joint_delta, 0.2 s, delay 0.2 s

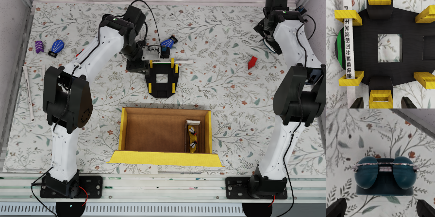R joints -4 132 112 -48 24 46, 531 -405 84, 34 -44 -83, -81 -59 -2, 87. L joints -23 132 113 -64 19 66, 415 67 68, 0 -34 -94, -100 1 0, 41. Camera -6 11 867, 31 -1 -95, 1 -100 1

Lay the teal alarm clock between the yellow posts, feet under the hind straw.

R498503482509498490501 L500500500500500500499
